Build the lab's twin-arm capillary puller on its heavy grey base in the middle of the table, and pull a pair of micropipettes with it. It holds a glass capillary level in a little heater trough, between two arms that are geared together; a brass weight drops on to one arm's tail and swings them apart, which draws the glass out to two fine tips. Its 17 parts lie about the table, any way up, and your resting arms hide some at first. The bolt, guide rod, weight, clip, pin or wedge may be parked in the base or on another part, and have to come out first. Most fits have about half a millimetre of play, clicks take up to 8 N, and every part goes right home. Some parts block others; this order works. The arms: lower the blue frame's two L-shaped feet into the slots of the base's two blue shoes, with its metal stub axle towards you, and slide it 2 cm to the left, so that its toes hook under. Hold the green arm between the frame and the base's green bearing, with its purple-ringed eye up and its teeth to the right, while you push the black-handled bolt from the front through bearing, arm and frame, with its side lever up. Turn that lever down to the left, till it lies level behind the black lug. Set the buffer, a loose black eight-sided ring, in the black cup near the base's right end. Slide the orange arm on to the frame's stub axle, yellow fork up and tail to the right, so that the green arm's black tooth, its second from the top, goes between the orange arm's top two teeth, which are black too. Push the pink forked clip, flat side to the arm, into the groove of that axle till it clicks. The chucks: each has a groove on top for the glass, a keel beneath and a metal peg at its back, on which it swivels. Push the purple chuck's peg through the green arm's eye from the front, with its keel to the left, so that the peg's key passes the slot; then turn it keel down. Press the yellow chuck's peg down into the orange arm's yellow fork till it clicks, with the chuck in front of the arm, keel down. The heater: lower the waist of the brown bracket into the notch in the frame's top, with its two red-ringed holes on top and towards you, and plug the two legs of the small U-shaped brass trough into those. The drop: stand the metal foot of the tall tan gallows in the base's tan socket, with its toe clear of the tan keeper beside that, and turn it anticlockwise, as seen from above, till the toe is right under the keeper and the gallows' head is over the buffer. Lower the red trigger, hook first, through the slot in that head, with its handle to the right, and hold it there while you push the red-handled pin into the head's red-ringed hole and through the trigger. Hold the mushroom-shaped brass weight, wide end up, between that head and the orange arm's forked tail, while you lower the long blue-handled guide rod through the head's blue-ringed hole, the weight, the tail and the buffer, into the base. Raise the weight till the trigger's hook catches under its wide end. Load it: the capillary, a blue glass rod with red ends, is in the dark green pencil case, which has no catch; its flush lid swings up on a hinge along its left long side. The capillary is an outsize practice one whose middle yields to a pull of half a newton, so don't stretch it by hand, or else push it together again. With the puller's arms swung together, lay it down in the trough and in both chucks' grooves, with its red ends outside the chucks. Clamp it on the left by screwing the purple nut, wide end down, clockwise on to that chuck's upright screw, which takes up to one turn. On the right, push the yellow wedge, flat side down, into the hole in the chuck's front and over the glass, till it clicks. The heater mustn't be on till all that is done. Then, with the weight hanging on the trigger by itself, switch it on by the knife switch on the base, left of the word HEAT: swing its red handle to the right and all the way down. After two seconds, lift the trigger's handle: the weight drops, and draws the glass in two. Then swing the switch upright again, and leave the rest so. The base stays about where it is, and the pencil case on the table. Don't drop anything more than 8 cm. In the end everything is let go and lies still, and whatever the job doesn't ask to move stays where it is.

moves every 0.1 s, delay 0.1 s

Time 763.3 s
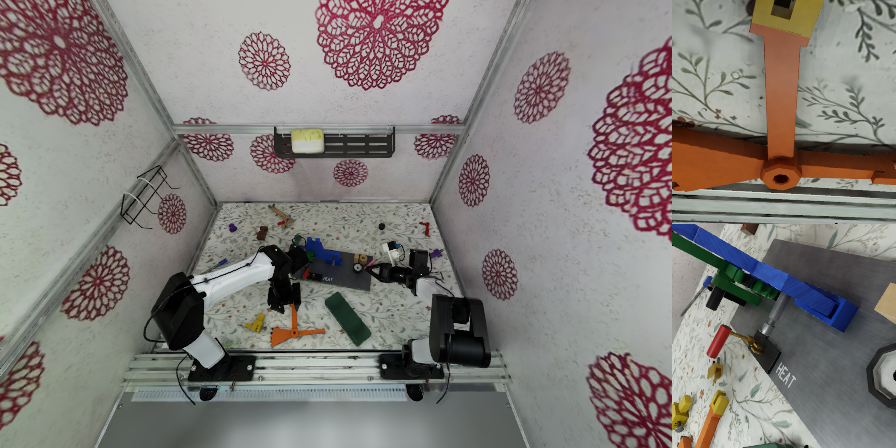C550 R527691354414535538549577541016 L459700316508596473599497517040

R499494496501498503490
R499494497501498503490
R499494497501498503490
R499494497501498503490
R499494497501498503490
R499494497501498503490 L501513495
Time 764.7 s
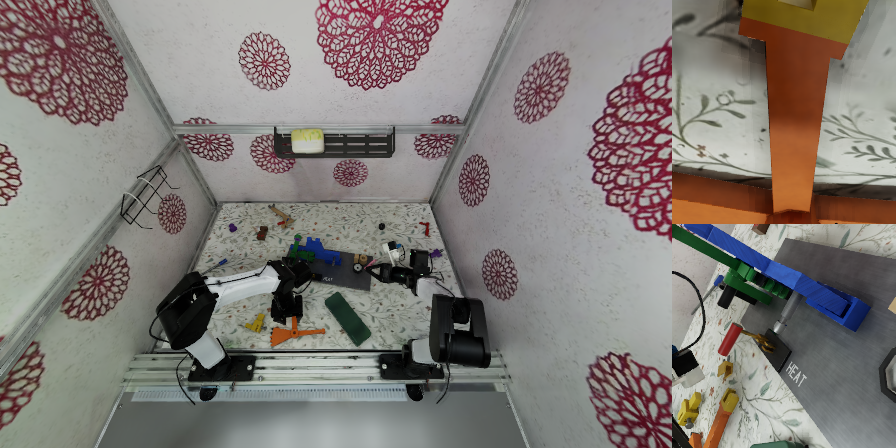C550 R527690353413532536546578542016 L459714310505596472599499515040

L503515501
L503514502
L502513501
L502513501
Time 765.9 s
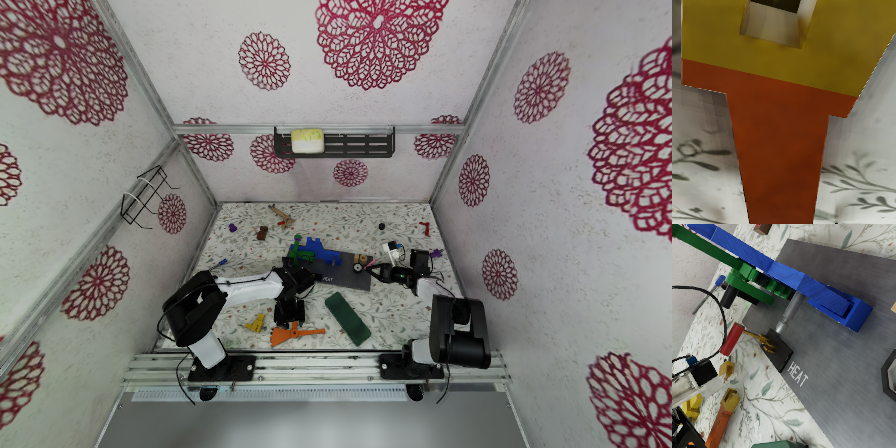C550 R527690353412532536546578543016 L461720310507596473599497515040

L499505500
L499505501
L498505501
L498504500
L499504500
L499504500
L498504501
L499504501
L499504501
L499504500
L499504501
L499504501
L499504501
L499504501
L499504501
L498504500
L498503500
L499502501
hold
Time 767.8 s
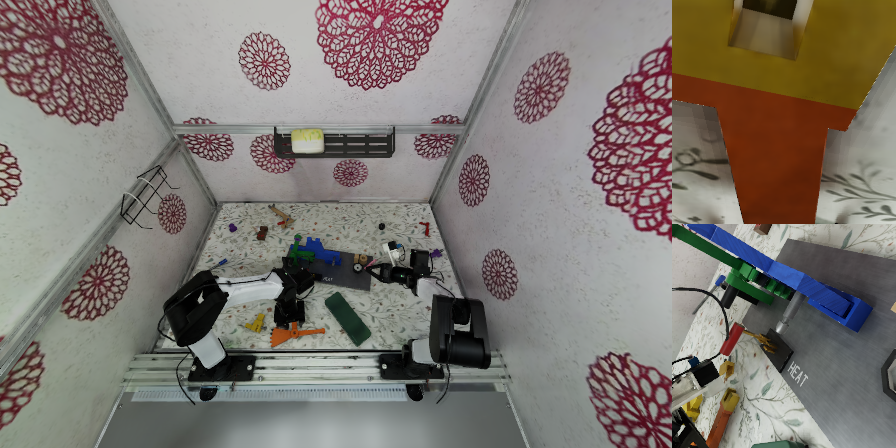C550 R527690353412532536546578543016 L461721309507596473599497516040

hold
L499501500500500500461
L499501500500500500461
L500501500500500500483
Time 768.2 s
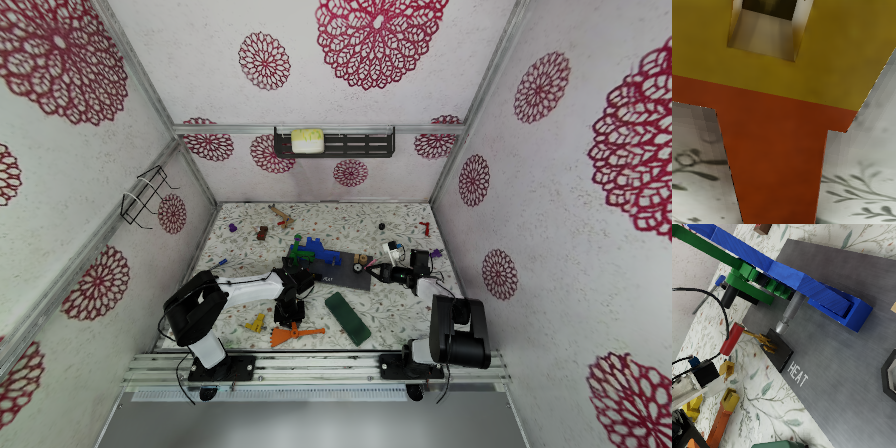C550 R527690353412532536546578543016 L461721309507596473599497516018

L499500500500500500484
L499500500500500500484
L499501500500500501484
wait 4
L499489501
L499477501
L500467503502501500490
L503460505504503499490
L503455509507504497490
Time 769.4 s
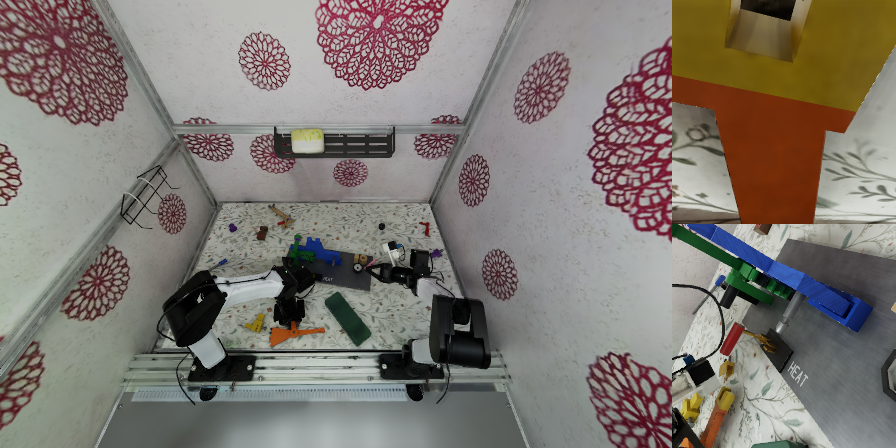C550 R527690353412532536546578543016 L461716310506596473599498516018

L503453510509504497490
L503447514512506497490
L505441517514507497490
L508433522518509496490
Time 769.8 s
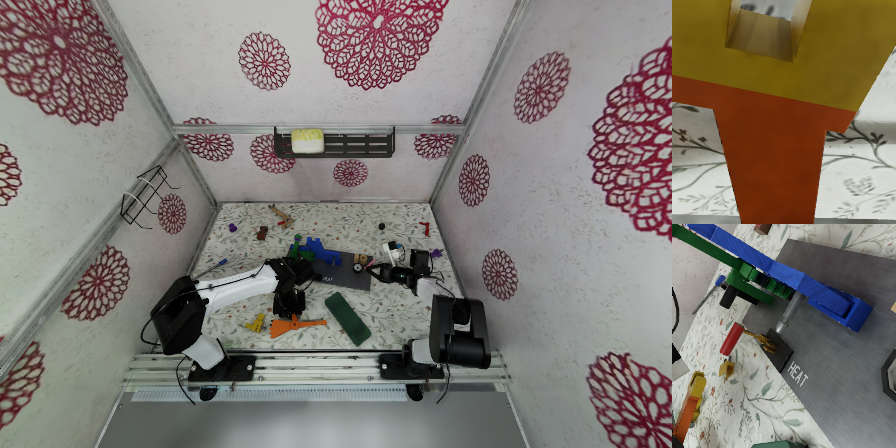C550 R527690353412532536546578543016 L463705314508598481599494513018

L509428525521510496490
L509427527524510496490
L509429529526510496490
L510435530527509496490
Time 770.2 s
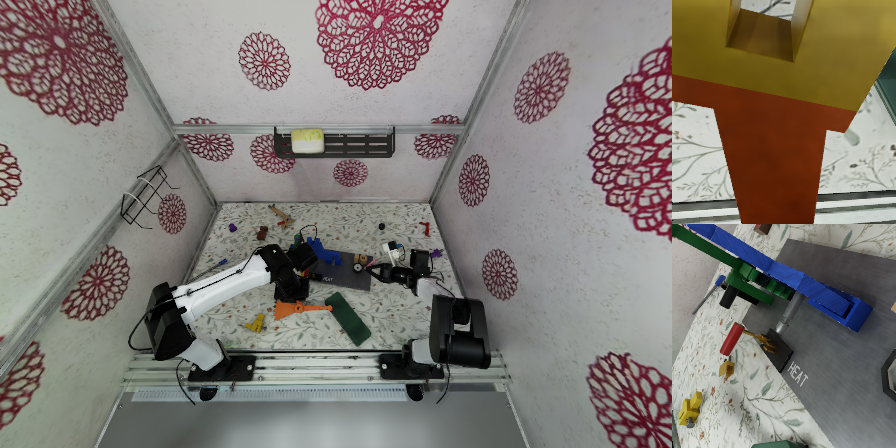C550 R527690353412532536546578543016 L469686322513599500599487504018

L511440531528508496490
L513446532529507496490
L515450534531506495490
L517457535532505494490
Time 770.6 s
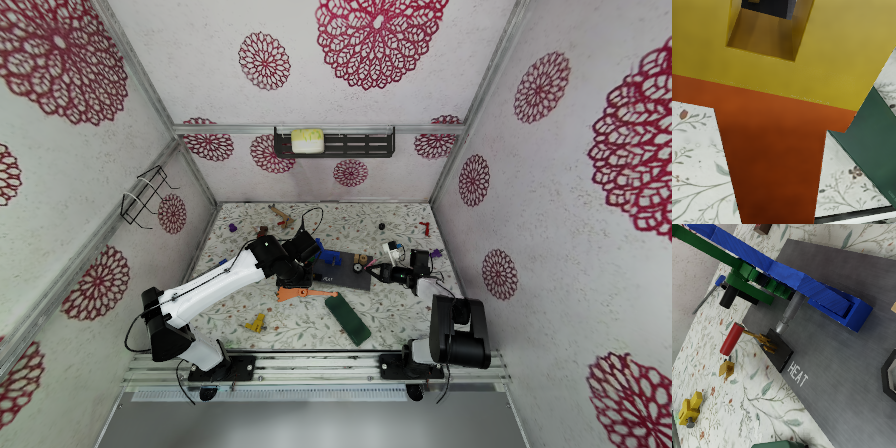C550 R527690353412532536546578543016 L473671330516596521599485493018

L520460537533504493490
L522463539535503490490
L522467540536502489490
L522474539536500488490
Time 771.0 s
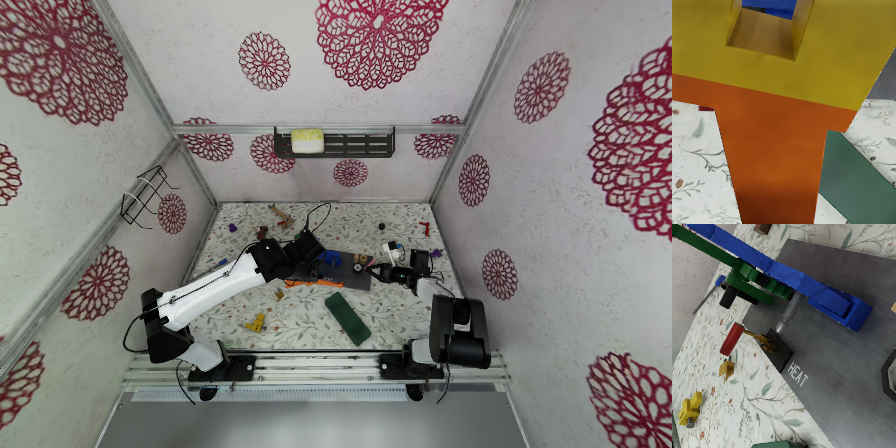C550 R527690353412532536546578543016 L478667338519588542598486484018

L525476540536499487490
L526480540537497486490
L527481541538496484490
L525485540538494482490
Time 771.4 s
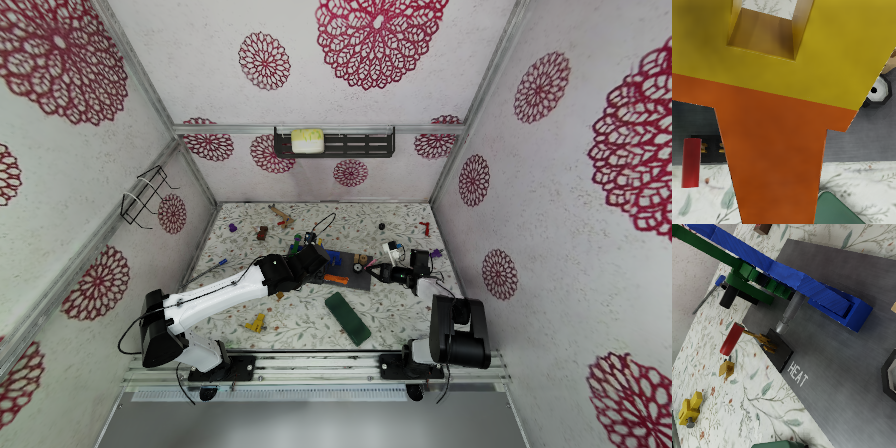C550 R527690353412532536546578543016 L483674345522575562597488480018

L525486539538493481490
L521477533532494482490
L521481531530493482490
L519487530529492482490
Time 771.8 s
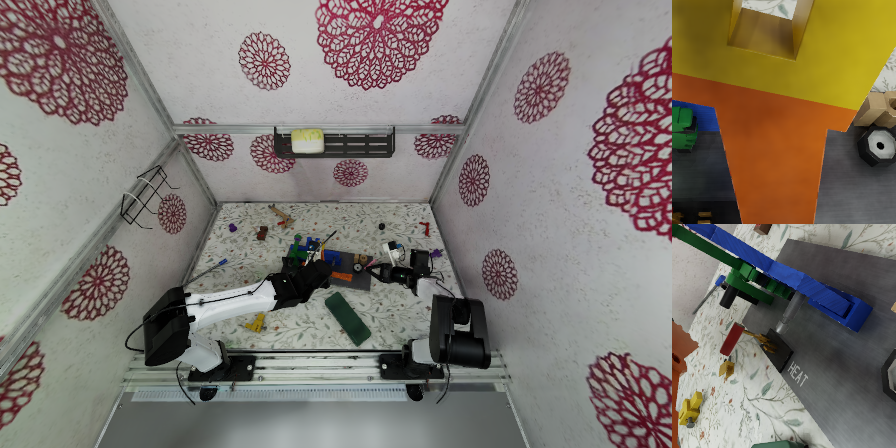C550 R527690353412532536546578543016 L487682352524557578597487479018

L516491525526493483490
L513497523524492484490
L512492521524492483490
L508488518520492485490
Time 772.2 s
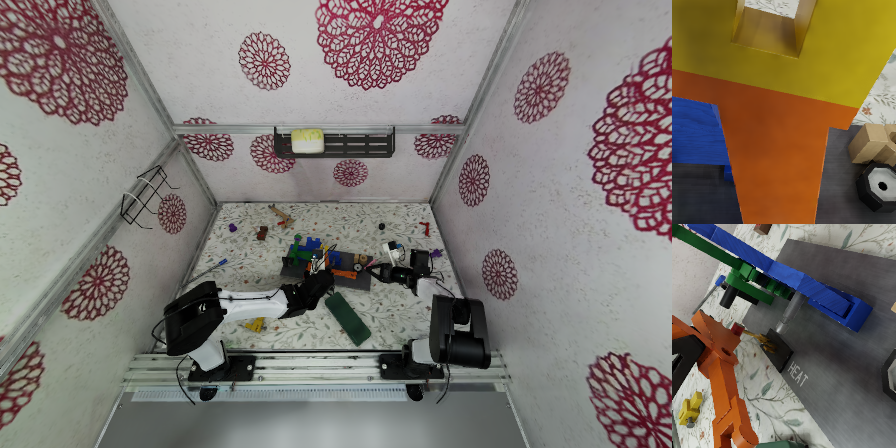C550 R527690353412532536546578543016 L491691356525542587597484480018

L506487514517494486490
L503484512513495487490
L502487510511496489490
L502487509509497491490
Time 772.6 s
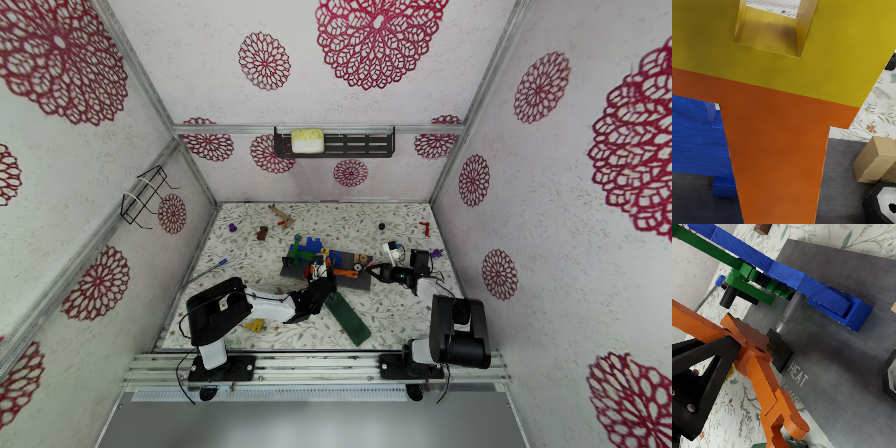C550 R527690353412532536546578543016 L492697359524531592596480482018

L502488508508497492490
L501492506506498493490
L500495505505498495490
L499497504504498495490
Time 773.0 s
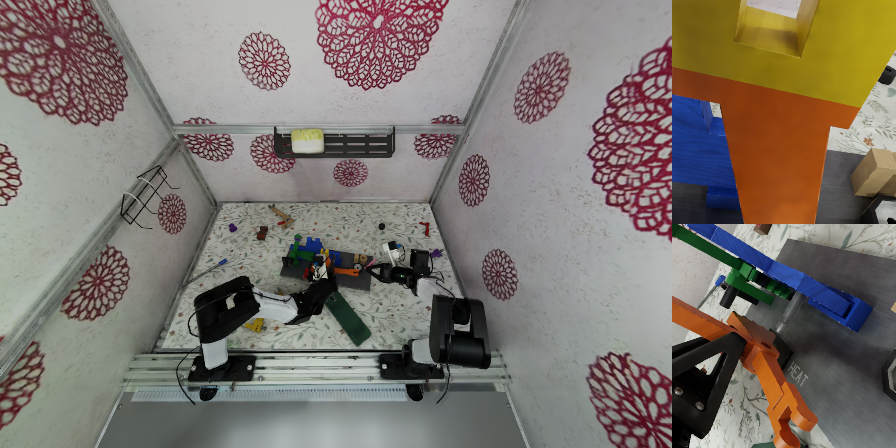C550 R527690353412532536546578543016 L493697360524528593596478482018

L500497504504498495490
L500496504504498495490
L500493504504498495490
L500492504504499495490
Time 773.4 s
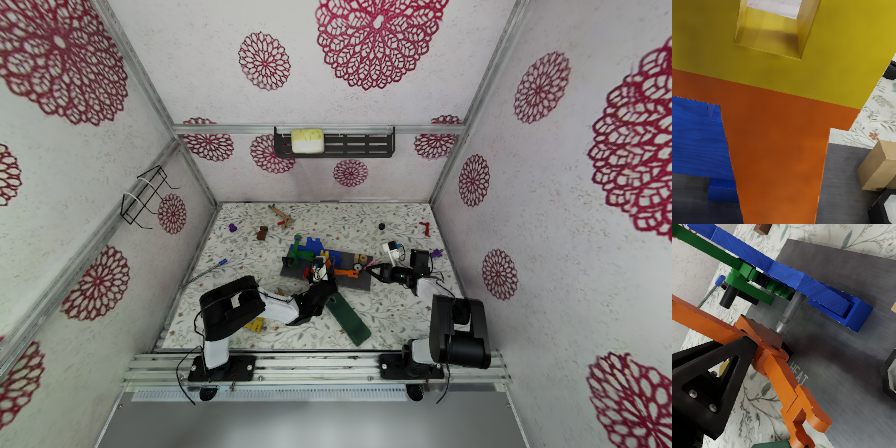C550 R527690353412532536546578543016 L493700360523527593596478483018

L500492503504499496490
L500492503503499496490
L500493503503499497490
L500493503503499497490
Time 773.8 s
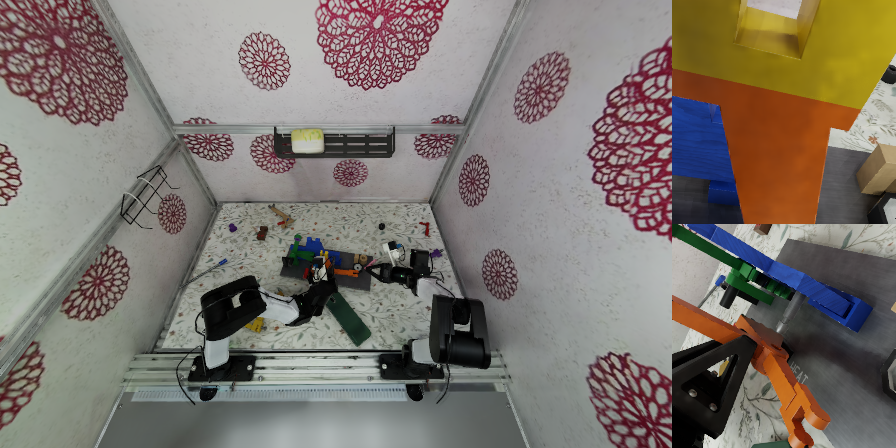C550 R527690353412532536546578543016 L492700360523526594596477483018

L500493503503499497490
L500493503503499497490
L500493503503499497490
L500493503503499497490
L500493503502499497490
L500493503502499497490
L500493503502500497490
